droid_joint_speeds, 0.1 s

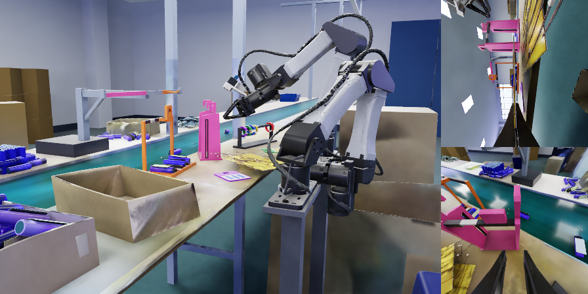R joints -14 70 31 -1 -39 -25, 334 -194 132, 74 46 -49, 52 -86 -3, 28. L joints -118 144 43 -80 -70 -90, 85 45 25, 99 -13 0, 0 0 -100, 2. Camera -165 1025 258, 39 -90 -18, -92 -39 0

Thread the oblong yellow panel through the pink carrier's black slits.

[0.00, 0.00, -0.01, 0.04, 0.01, 0.00, 0.71, 0.00, -0.01, 0.00, 0.00, 0.00, 0.00, 1.00]
